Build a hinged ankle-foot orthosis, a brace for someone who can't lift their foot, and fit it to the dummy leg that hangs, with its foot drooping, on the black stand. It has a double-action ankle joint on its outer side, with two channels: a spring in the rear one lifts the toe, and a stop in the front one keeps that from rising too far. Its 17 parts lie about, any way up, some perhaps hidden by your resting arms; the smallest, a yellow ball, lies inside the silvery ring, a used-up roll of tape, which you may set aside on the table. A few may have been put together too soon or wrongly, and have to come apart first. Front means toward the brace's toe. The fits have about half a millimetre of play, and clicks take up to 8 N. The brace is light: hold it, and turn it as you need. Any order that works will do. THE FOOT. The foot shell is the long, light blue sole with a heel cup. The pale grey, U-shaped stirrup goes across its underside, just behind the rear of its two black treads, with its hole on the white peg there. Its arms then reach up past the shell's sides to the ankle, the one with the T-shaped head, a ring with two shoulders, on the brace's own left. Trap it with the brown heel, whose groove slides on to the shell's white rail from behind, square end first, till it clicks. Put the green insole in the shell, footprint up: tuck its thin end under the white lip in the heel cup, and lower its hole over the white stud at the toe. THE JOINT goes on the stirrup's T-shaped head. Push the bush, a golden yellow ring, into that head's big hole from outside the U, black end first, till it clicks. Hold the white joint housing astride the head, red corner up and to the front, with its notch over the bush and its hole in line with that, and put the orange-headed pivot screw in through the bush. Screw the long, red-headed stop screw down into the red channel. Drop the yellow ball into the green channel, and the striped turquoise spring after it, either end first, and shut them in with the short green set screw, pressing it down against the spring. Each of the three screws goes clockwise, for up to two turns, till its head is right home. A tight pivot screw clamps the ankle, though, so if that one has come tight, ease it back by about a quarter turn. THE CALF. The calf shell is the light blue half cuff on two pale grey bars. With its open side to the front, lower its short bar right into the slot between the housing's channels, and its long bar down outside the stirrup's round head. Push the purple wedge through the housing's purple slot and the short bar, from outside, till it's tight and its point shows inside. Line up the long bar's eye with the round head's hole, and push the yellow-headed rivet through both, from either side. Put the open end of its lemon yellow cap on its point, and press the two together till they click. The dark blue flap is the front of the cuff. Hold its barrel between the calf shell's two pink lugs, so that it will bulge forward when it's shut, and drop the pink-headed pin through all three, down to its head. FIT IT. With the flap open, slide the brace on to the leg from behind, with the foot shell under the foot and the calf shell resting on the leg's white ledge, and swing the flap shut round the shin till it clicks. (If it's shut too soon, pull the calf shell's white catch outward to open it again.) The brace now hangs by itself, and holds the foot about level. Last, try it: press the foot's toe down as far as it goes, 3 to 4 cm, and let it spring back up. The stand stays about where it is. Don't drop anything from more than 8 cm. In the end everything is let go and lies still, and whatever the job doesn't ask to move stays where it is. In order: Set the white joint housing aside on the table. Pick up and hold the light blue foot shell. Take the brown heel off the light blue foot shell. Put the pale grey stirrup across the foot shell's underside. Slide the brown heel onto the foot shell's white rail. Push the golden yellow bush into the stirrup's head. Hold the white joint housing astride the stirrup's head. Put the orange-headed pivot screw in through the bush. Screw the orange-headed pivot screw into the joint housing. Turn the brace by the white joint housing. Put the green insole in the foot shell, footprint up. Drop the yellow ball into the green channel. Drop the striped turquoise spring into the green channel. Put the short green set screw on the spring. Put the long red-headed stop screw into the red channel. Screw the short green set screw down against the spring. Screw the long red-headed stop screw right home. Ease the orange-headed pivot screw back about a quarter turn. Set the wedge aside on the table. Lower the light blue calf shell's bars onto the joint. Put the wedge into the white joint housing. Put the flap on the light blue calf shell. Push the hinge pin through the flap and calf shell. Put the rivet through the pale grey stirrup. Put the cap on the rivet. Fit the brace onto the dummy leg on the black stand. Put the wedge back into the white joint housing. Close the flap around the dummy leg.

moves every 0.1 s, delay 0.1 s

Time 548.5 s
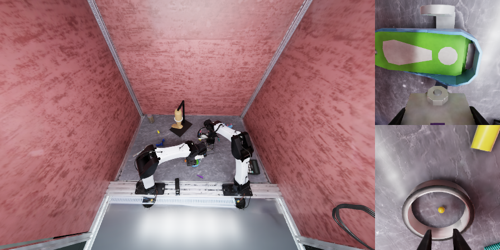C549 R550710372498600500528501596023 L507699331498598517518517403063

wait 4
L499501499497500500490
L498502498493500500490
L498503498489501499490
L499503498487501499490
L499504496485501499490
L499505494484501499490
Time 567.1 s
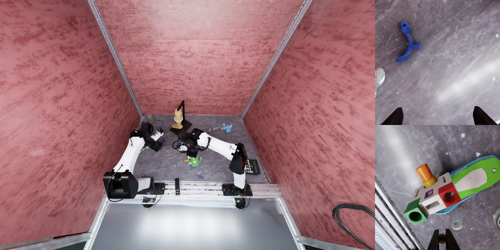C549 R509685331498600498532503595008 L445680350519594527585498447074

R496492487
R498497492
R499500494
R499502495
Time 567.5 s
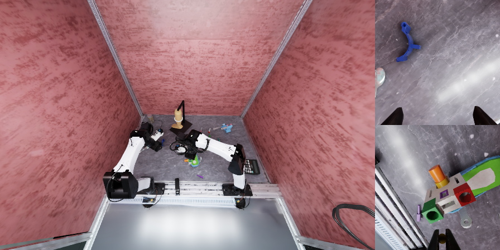C549 R508685328499600497534503594008 L445680350519594527585498447074

R499505494
R498505495
R498504495
R498500496
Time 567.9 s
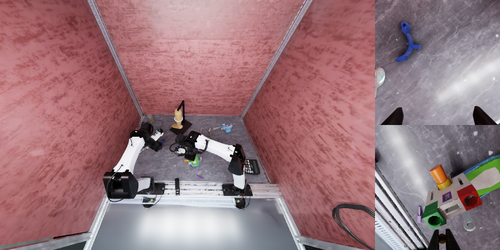C549 R508688328500600497534503594008 L445680350519594527585498447074

R498497496
R499496497
R499496496
R500496496
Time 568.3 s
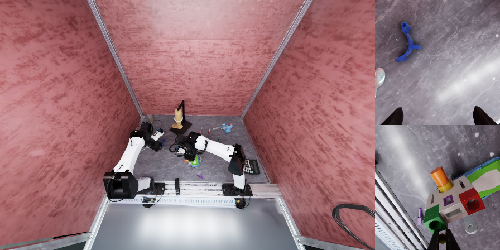C549 R507688328499600497534503594008 L445680350519594527585498447074

R500495496
R500495497
R500495498
R501495499
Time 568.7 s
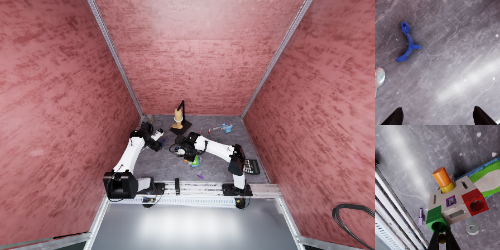C549 R507689327500600497534503594008 L445680350519594527585498447074

R501495500
R500494500
R500494500
R500496500
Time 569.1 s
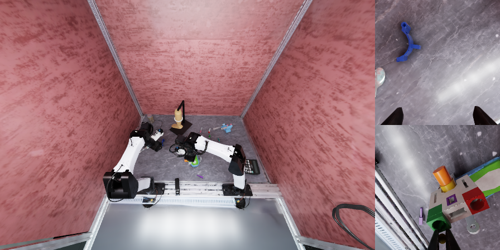C549 R507688327499600497534503594008 L445680350519594527585498447074

R500498500
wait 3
R498502500
R495504500
R493506500
R491508500
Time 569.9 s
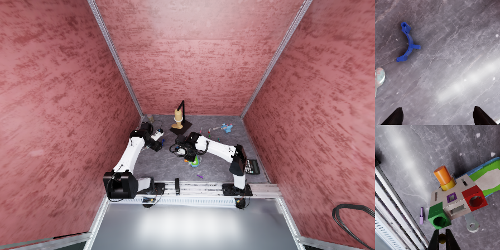C549 R507687326498600497534503594008 L445680350519594527585498447074

R492507501
R494507502
R495507503
R495507503
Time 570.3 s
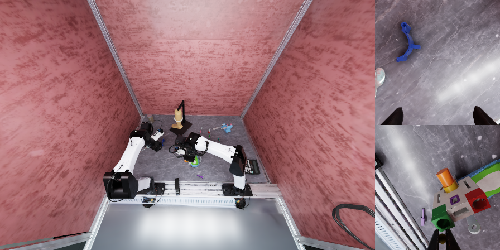C549 R506687326497600498534503594008 L445680350519594527585498447074

R495507503
R495507503
R496506502
R497503502
R498500501
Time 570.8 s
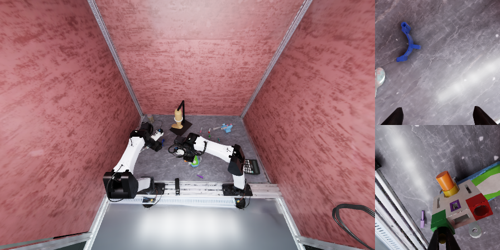C549 R505689326499600497534503594008 L445680350519594527585498447074

hold
hold
hold
R501501500500500500514
R501501500500500500510
